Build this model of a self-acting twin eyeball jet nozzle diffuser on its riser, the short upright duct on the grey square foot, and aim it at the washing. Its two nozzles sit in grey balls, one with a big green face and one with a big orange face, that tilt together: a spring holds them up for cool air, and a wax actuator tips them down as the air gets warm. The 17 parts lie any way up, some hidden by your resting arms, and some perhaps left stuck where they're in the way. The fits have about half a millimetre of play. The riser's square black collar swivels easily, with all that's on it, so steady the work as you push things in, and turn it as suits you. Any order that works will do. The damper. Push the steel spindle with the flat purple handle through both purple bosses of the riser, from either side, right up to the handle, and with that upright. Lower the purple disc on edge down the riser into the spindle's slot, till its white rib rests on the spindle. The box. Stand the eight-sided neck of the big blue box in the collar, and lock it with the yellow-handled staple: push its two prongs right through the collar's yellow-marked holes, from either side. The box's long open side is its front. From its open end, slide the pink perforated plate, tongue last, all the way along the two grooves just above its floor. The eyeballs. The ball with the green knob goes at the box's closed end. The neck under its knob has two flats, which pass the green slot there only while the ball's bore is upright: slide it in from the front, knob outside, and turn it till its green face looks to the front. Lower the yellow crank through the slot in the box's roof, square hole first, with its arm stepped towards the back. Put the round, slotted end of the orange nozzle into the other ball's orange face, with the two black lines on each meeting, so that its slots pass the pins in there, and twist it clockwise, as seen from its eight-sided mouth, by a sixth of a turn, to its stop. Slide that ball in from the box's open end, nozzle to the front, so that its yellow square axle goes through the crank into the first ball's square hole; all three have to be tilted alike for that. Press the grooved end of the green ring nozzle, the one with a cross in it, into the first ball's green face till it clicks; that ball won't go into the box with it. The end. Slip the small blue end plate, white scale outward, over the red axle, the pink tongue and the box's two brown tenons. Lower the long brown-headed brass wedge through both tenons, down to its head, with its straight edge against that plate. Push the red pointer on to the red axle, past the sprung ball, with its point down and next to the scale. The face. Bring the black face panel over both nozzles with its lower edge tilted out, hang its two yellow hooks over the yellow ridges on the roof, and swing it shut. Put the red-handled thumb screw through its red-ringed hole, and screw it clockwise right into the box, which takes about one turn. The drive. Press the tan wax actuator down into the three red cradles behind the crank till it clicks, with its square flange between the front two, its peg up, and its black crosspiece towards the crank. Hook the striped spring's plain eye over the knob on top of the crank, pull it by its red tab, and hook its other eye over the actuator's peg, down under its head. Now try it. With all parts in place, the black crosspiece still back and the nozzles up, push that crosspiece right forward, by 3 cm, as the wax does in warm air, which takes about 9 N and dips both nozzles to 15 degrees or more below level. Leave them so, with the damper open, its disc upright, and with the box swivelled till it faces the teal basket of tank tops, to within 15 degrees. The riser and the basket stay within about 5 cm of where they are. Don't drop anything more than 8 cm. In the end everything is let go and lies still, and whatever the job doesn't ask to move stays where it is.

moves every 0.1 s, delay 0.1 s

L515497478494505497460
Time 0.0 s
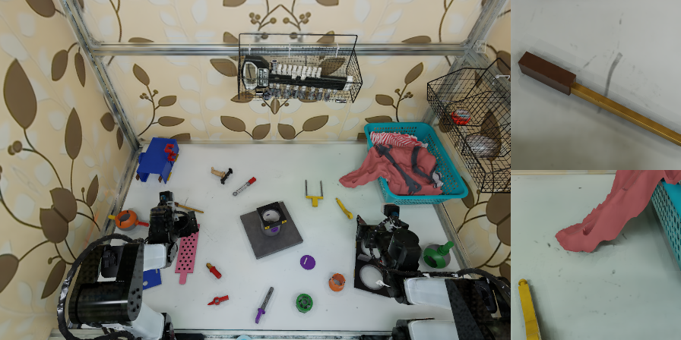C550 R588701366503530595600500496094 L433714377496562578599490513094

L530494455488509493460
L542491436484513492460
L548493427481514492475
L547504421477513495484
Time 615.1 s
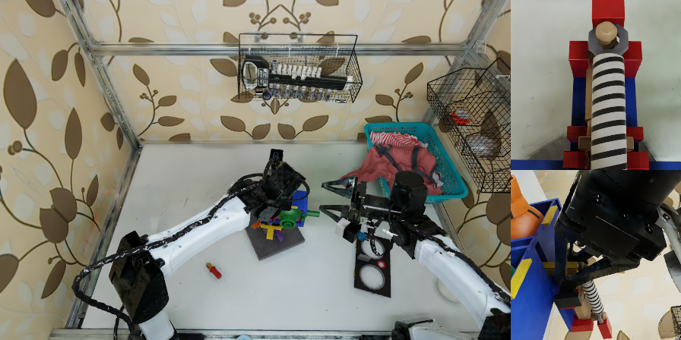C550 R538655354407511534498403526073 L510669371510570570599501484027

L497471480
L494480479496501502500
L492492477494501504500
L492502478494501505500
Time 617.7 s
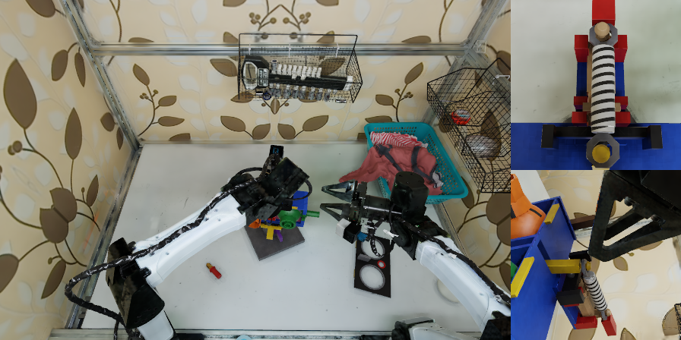C550 R539655352408514537497404529044 L508661364510573568599501484027

R550483459473531488500 L448493489496500500500
R552494461466532486500 L448492487496501501500
R553508460459532486500 L450498485494502502500
R552515456456531486500 L451504485493503503500
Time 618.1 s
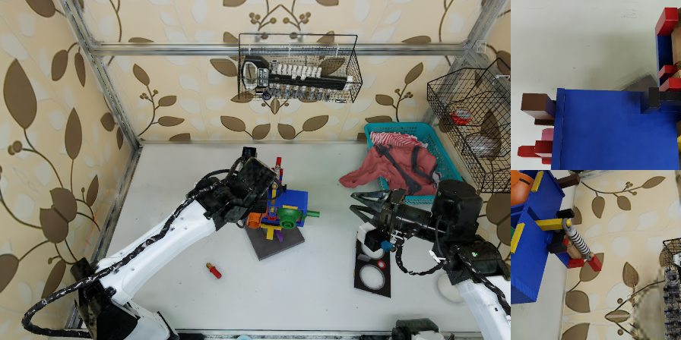C550 R555639340427531561499410545030 L490658361510575566599499486027

R552518452455529486500 L451506484492503504500
R543530458454525486500 L452507484492504504500
R534540464452522487500 L453507483493504503500
R521559477451518488500 L453510482493505503500
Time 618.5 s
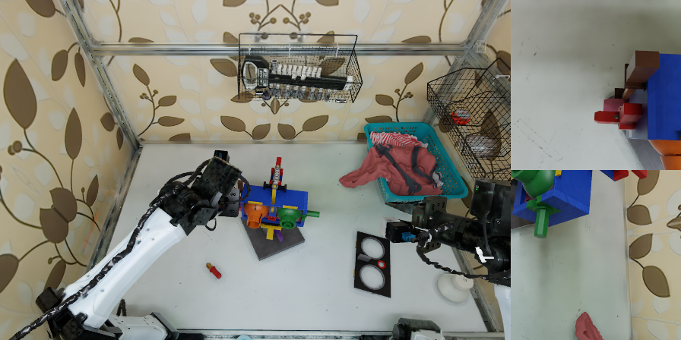C550 R568639332448557564506428569030 L475659358508578562599500488027

R514565488452519488500 L454513482492505503500
R509569497456520485500 L456515483492506503500
R509570504460522481500 L458517483492506503500
R510571508465522475500 L459519482492507502500
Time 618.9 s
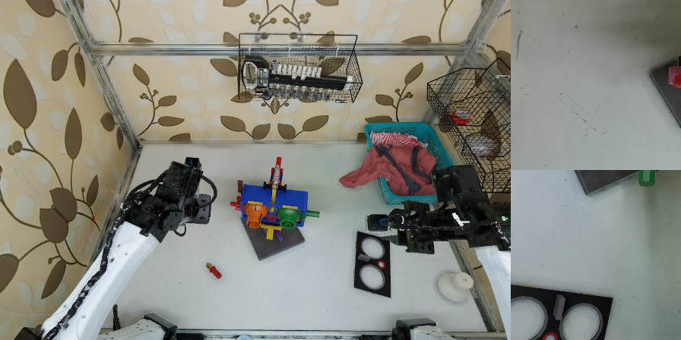C550 R569658330464587535509466594030 L458662353506582557599501489027

R512570511470522470500 L460518482493507502500
R512568513478521465500 L461517483493507501500
R512567516484519461500 L463517484493508501500
R513561517492516461500 L467516485494509501500
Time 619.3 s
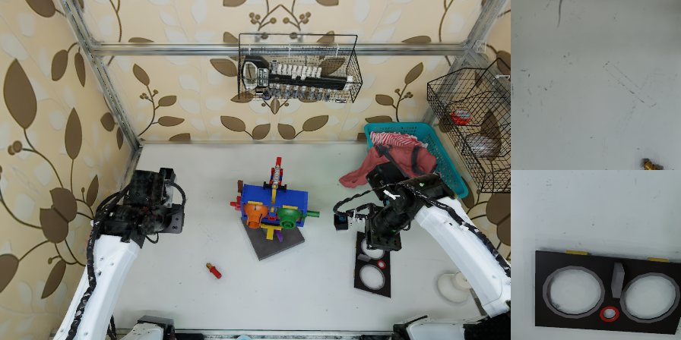C550 R569681334496600506518495598030 L442667349503586552600502491027

R513554518498513463500 L472515486494509501500
R514537513502509471500 L483510488496510500500
R513524510504507478500 L491507491497509499500
R512510505503505486500 L499504494498508499500
